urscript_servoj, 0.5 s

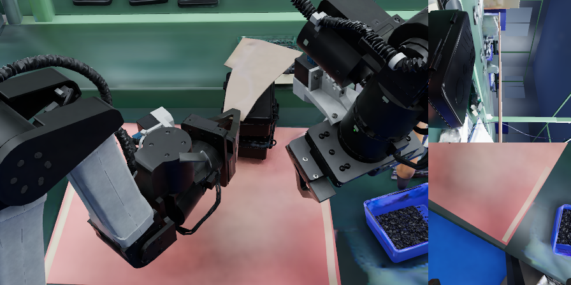R joints 45 68 73 -77 5 14, 177 -103 220, 30 17 -94, 50 -87 0, 85. L joints -40 105 24 80 -15 -91, 352 19 143, 90 -43 -1, 1 1 100, 3. Camera -249 1 704, 70 5 -71, 4 -100 -4
servoj([0.7899, 1.1784, 1.2773, -1.3357, 0.0914, 0.2503]) # right
rq_move(23) # right
servoj([-0.7021, 1.8259, 0.4263, 1.3956, -0.2583, -1.5890]) # left
rq_move(248) # left

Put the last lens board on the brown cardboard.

rq_move(21) # right
servoj([-0.7114, 1.9250, 0.3916, 1.4660, -0.2838, -1.5976]) # left
rq_move(255) # left
